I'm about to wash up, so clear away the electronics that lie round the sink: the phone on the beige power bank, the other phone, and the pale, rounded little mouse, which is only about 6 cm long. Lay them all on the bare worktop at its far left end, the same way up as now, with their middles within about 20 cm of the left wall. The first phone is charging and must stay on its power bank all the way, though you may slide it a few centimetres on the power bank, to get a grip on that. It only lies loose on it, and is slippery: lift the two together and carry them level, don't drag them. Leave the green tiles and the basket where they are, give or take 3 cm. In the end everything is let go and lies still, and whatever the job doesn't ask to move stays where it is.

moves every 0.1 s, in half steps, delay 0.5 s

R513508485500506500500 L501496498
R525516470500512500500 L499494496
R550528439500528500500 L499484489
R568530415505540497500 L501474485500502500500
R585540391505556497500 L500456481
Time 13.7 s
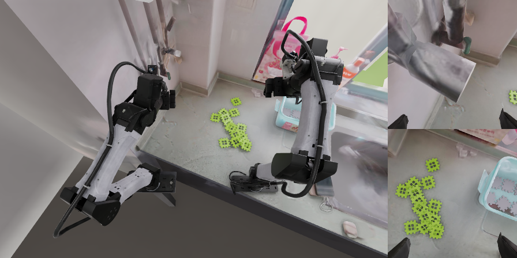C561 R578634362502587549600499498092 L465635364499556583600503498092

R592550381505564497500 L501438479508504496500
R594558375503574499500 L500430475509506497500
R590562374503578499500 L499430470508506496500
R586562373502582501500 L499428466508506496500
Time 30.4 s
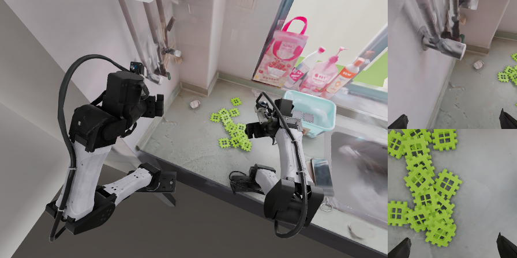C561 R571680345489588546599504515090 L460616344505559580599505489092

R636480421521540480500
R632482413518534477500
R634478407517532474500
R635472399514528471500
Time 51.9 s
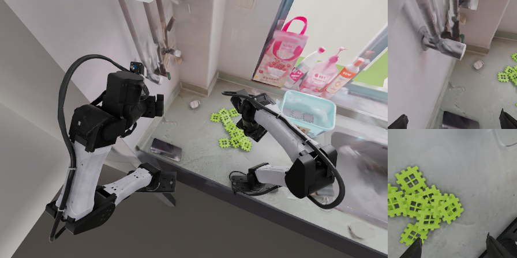C561 R563676340530595510560490421066 L460616344505559580599505489092

R608468511535606520495
R617466509537606516500
R630466507539606511495
R643466507542606506500
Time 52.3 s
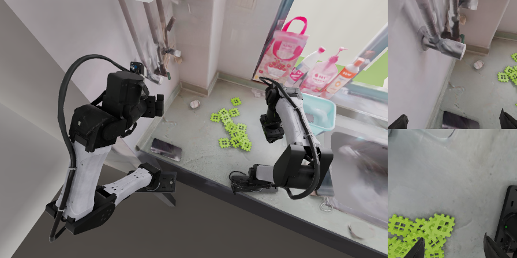C561 R580675336516598492499492400060 L460616344505559580599505489092

R661466505542606499495
R676466502544606494500
R675476499540598488500
R666488496537588485500
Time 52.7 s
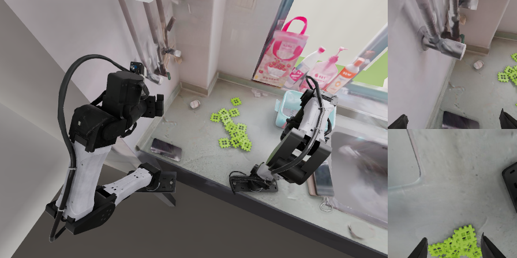C561 R598675331497600492439492421054 L460616344505559580599505489092

R634516502529568482500
R609540507521552482500
R571540509513534485500
R544540506509522490500
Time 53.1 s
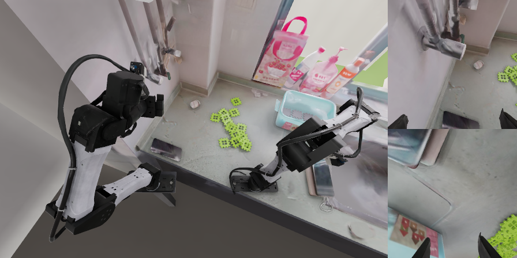C561 R621676326491599508405494471049 L460616344505559580599505489092

R535510508508510488500
R533490509507504485500
R535476509508500484500
R537476510508500484500
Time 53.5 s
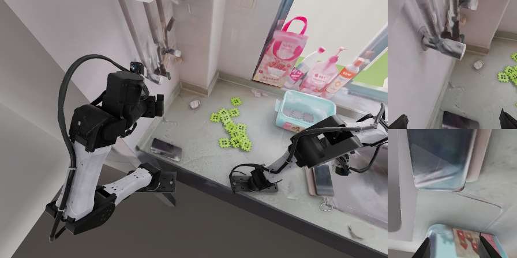C561 R640685324500598519400499508049 L460616344505559580599505489092

R537474510508498484500
R537474510508498484500
R531474508507498485500
R527476509506498487500
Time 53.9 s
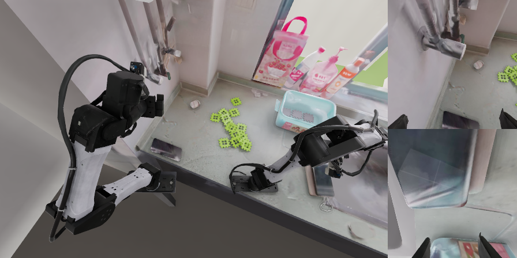C561 R640691324499598519401496515049 L460616344505559580599505489092

R521478507504498489500
R513482504503498492500
R508488503
R504490501
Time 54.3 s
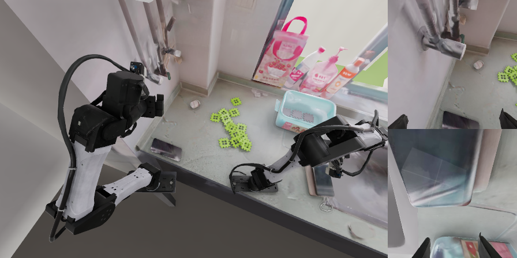C561 R641691324501598520401498516049 L460616344505559580599505489092

R502494501
R500494500
R501494498
R500496500
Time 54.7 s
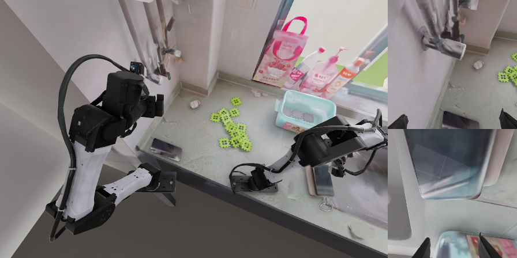C561 R644689325505597522401501516049 L460616344505559580599505489092

hold
hold
hold
R504518501
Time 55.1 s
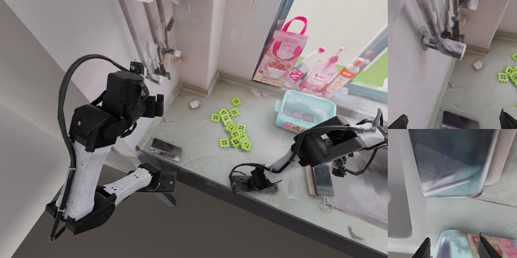C561 R644689325505597522401502515049 L460616344505559580599505489092

R509536503499498502500
R507556504
R496578501499498510500
R484592497497498516500
R473594493496498518500
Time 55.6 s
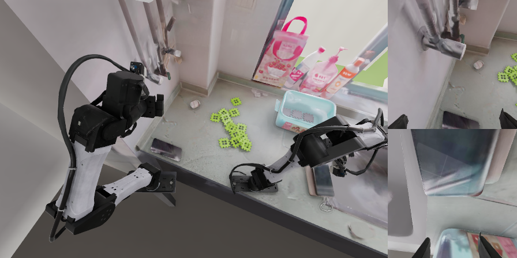C561 R645688325506597523401503515049 L460616344505559580599505489092

R473572493497500516500
R473554493495500515500
R475542494496500513500
R477540494496500513500
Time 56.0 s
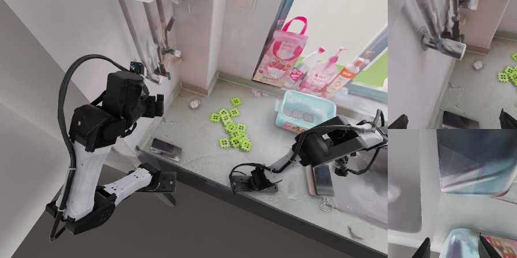C561 R649691327512596524401509515049 L460616344505559580599505489092

R477540494496500513500
R475540494496500513500
R478534495496500511500
R489518496497500508500
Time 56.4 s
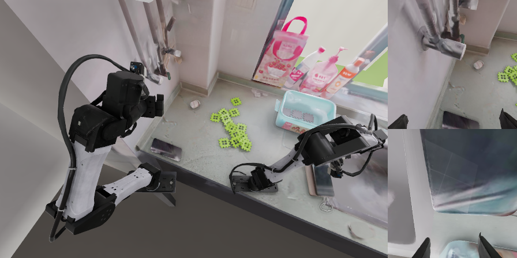C561 R649697327511596524401507514049 L460616344505559580599505489092

R496506499
hold
hold
hold
R497500491
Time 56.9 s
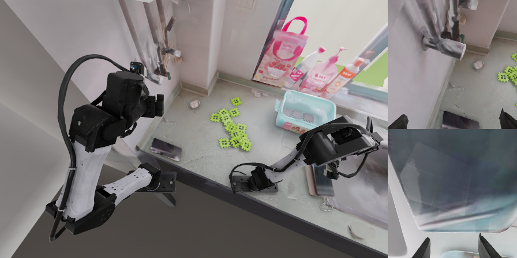C561 R646701326506597523401502514049 L460616344505559580599505489092

R494500481501500503500
R490500472503500505500
R486498466504498508500
R483496467504494508500
R485496468504492508500
R488496467504492506500
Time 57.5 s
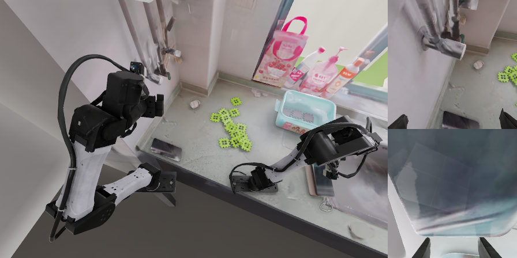C561 R646702325505597523401502514049 L460616344505559580599505489092

R488496467504492506500
R490496467503494505500
R490496467503494505500
R492496468503496505500
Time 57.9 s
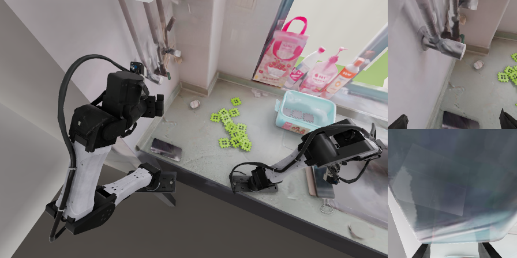C561 R645702321501597524401497514049 L460616344505559580599505489092

R494496468
R497492484498500499500
R497486501
R489484509485502493526
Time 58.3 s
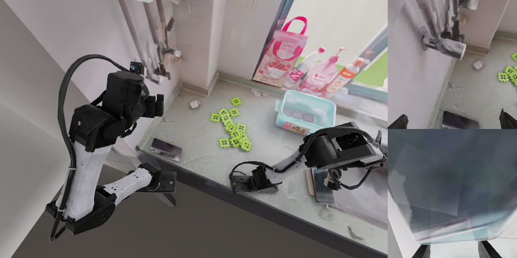C561 R642702316496596526401493512049 L460616344505559580599505489092

R480480508476504490526
R475478506470504488530
R481476500469506486518
R492482493477506488508
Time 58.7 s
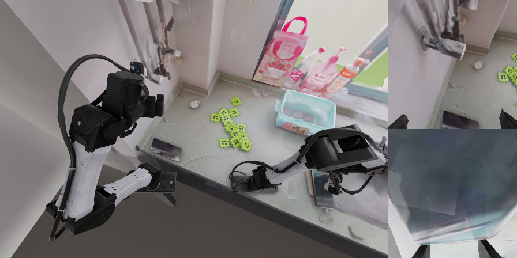C561 R641701312494596527401490512049 L460616344505559580599505489092

R499486491486508491500
R503488491492506493500
R502488494494504494500
R503488497496504492500
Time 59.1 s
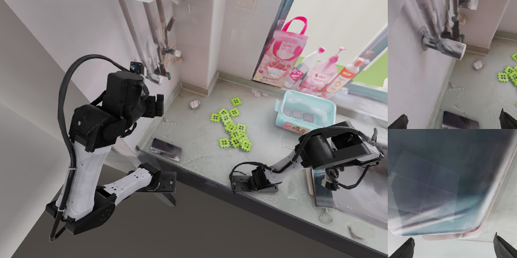C561 R637700314494598518401492510087 L460616344505559580599505489092

R503488497496504492500
R503488499497502495500
R502492501
hold
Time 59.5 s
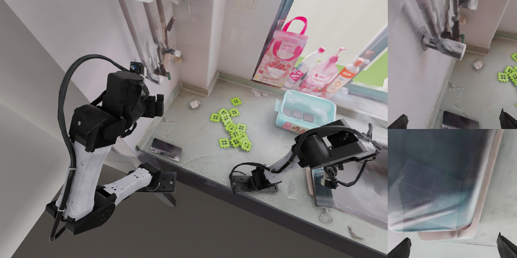C561 R636700314496599512401495512090 L460616344505559580599505489092

hold
hold
hold
R503510505
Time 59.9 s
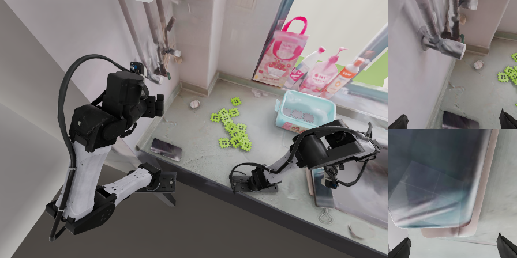C561 R636699313498599511401497514090 L460616344505559580599505489092

R503520509501502498500
R503530509
R497540503
R496544499498500506500
R494548498497500508500
R491542497497500509500
R489530496497500509500
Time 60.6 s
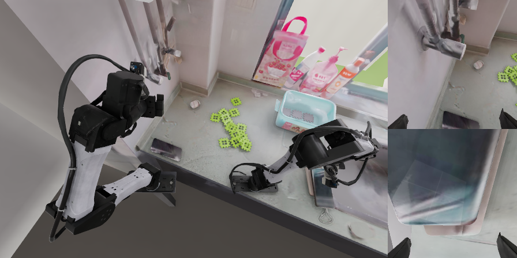C561 R637699315501599511401500514090 L460616344505559580599505489092

R491522497499500508500
R492520497500500506500
R492520499499500508500
R492520499499500508500
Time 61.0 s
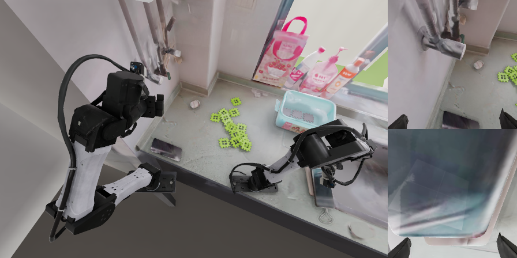C561 R638703315503599511401502514090 L460616344505559580599505489092

R494516498
R496510499
R498504499
hold
hold
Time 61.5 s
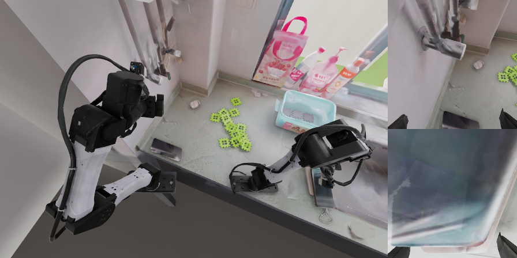C561 R637705315501599510401500514090 L460616344505559580599505489092

hold
R499500502500498500460
R499500502500498500460
R499500502500500500460
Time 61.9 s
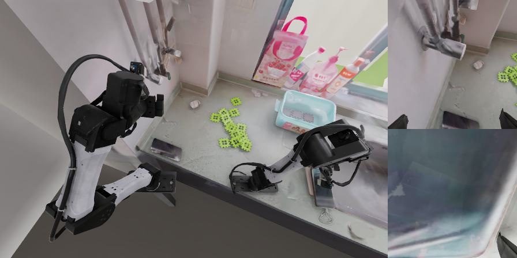C561 R637706315499600510401498514090 L460616344505559580599505489092

R498500499500500500460
R498500499500500500460
R502486501
R504472501
R503444499
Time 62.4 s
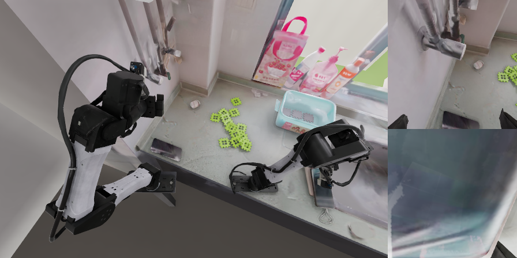C561 R637706315499600510401498514070 L460616344505559580599505489092

R504418495
R519402494501500485490
R533390496501498477490
R537412495502498475490
R534438494501500479490
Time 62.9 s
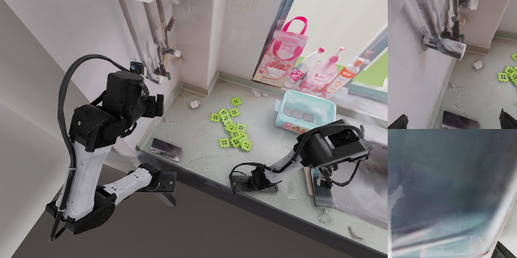C561 R635706315496599510401495514070 L460616344505559580599505489092

R530456493500500481490
R529458495499500483490
R529458495499500483490
R530458493499500483490
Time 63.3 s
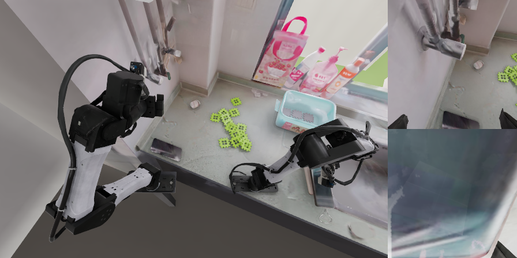C561 R632698314491599510401490514070 L460616344505559580599505489092

R525462494499500485490
R517474493497500489490
R508490494497500495490
R502500494
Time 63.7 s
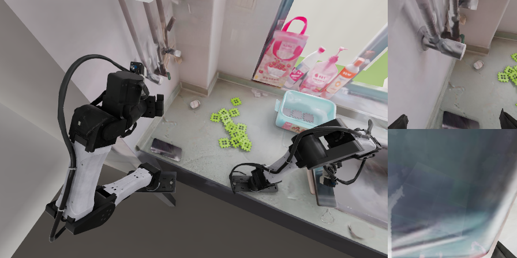C561 R632696315493599511401491513070 L460616344505559580599505489092

R501500496
hold
hold
hold
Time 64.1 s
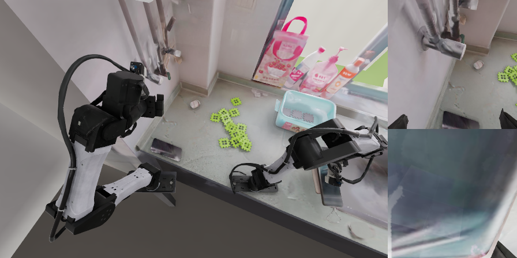C561 R635691314499599512401498514070 L460616344505559580599505489092

hold
hold
R485500506500496500490
R473498510500492500490
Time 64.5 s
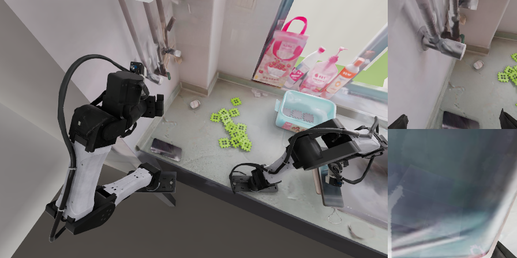C561 R636691314500599511401498514070 L460616344505559580599505489092

R441498520500484500490
R410502529499476504490
R375508541497462508490
R361510545497454508490
R352510546498442506490
R353510544498436506490
R353512542497426508490
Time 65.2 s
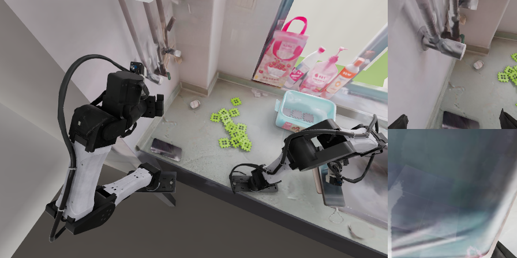C561 R633689315503599511401502510070 L460616344505559580599505489092

R356514541496418507490
R361516538496414507490
R365516533494414506490
R371516527492414506490
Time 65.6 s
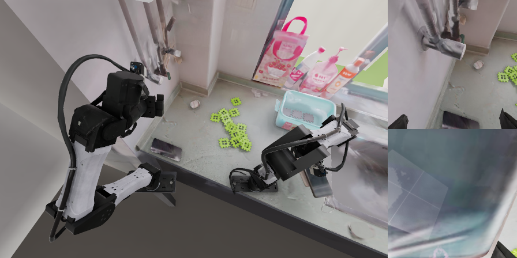C561 R611686323500599511402502483070 L460616344505559580599505489092

R372518523492414506490
R373518521490414505490
R371518521491414503490
R368516524491418503490
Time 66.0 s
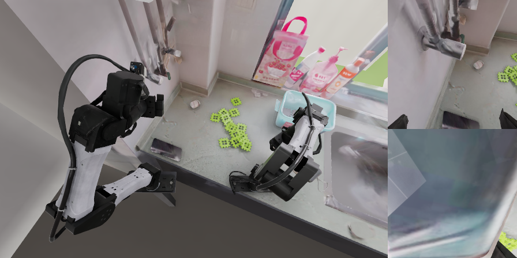C561 R589684332496599511420503440070 L460616344505559580599505489092

R366510529493420502490
R375508533497426501490
R385512529497432501490
R394514522496428501490
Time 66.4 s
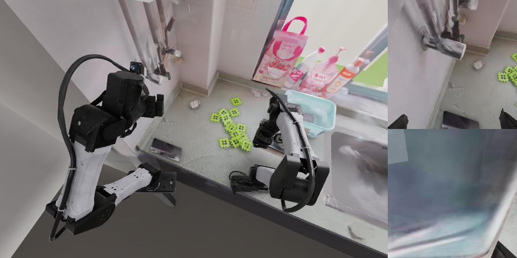C561 R567684337491599506460502408070 L460616344505559580599505489092

R394516520496420501490
R394516520497412501490
R395516518497406501490
R396518514497404501490
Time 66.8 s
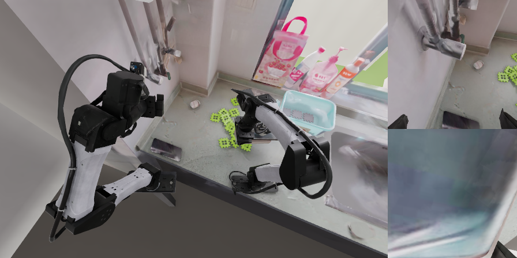C561 R546685341490600499505500400070 L460616344505559580599505489092

R395520512497402501490
R396522508497402501490
R394524507498400499490
R391526504496400499490
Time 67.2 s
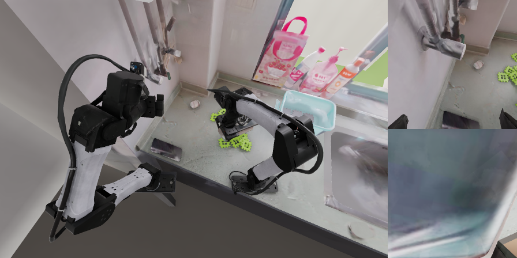C561 R529686345492600494545498411070 L460616344505559580599505489092

R387528505496400499490
R391532506498410499490
R398534504498420499490
R422544500498442499490
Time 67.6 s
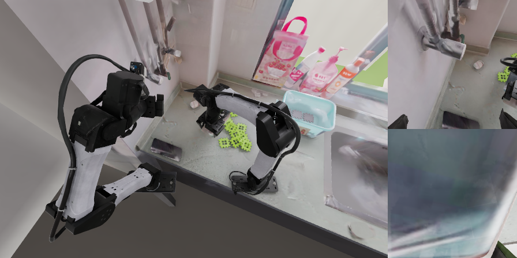C561 R512687348494599492582500443070 L460616344505559580599505489092

R444554498498460499490
R470564494496478499490
R478570497498488499490
R485568493498492499490
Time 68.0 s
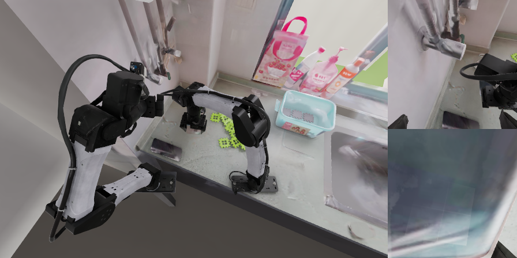C561 R495690350499599489599499487070 L460616344505559580599505489092

R497572482495494496490
R504570474492496493490
R504566474490496492490
R502552475491496495490
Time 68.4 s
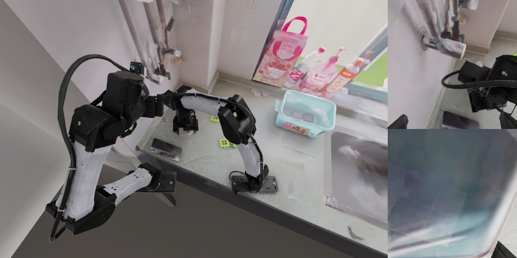C561 R487696351502599489600499506070 L460616344505559580599505489092

R501542477493496496490
R502536475493496496490
R502534475493496496490
R501532477493496496490
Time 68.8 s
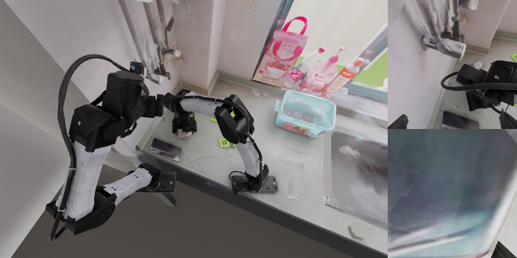C561 R486701352500600491600500507070 L460616344505559580599505489092

R501532477493496496490
R501526479493498496522
R501518485494498498522
R499510491496500501519
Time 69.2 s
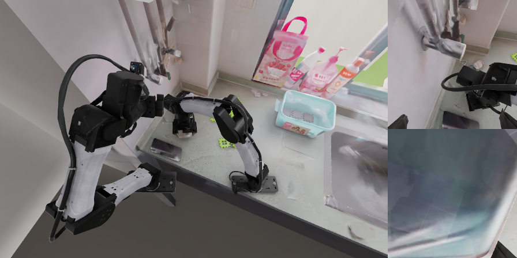C561 R486703352501600491600500508070 L460616344505559580599505489092

R503510491
R503510491
R503508492
R500506494
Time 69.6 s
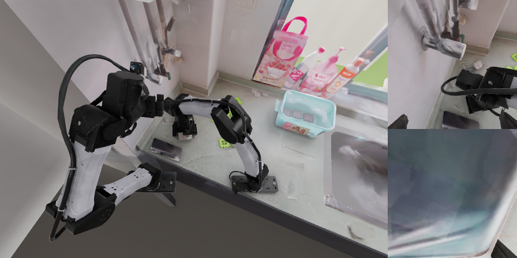C561 R486706350502599490600498509081 L460616344505559580599505489092

R502506494
R501506496
R501504496
hold
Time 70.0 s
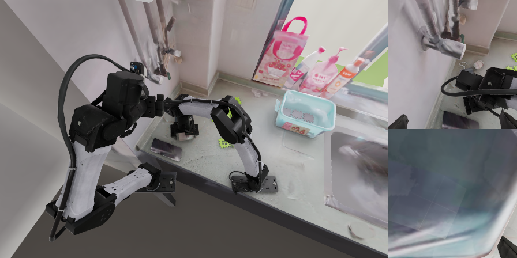C561 R486706350502599490600498509090 L460616344505559580599505489092

hold
R496486501
R491470503
R492438499
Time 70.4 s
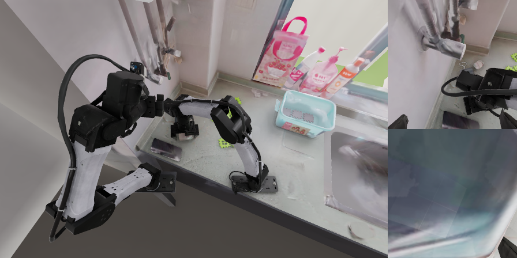C561 R486707350503599489600498509090 L460616344505559580599505489092

R490408499503502505500
R516398495514498509500
R540392494527492513500
R572394492537488514500
R594408495544482513500
R586434501536486506500
R571450507527492501500
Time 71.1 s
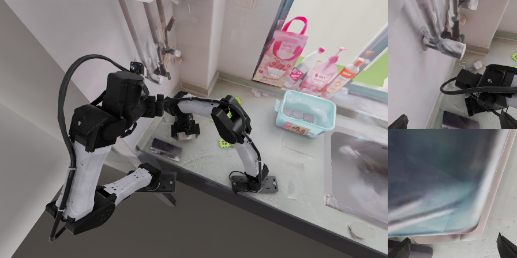C561 R488702348507599485599494510090 L460616344505559580599505489092

R543468516519498500500
R527478520515500499500
R515480518513500500500
R511478518512502502500
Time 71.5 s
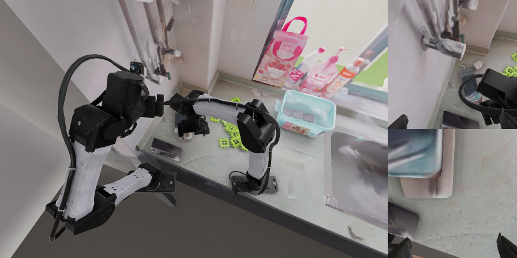C561 R499688343500600498599500516090 L460616344505559580599505489092

R511478516512502502500
R510478516511502504500
R508482513508502503500
R506490508
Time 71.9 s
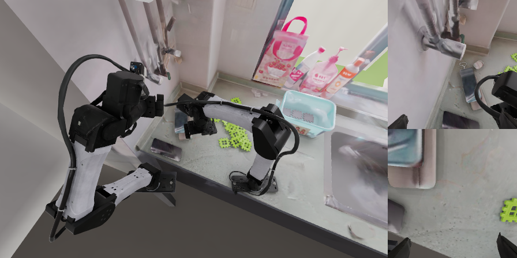C561 R504686342500600504598499519090 L460616344505559580599505489092

R503496505
hold
hold
hold
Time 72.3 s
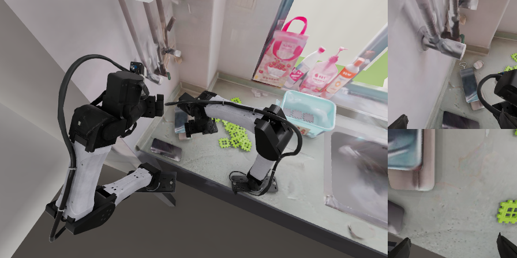C561 R505684344499600507598499519090 L460616344505559580599505489092

hold
hold
hold
hold
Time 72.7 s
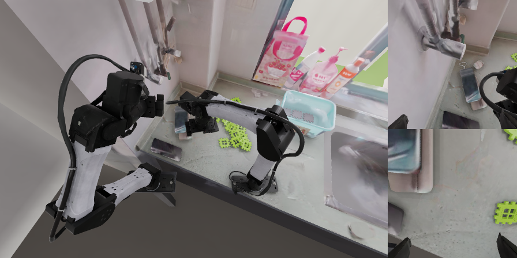C561 R506684344499600508598499518090 L460616344505559580599505489092

hold
hold
hold
hold
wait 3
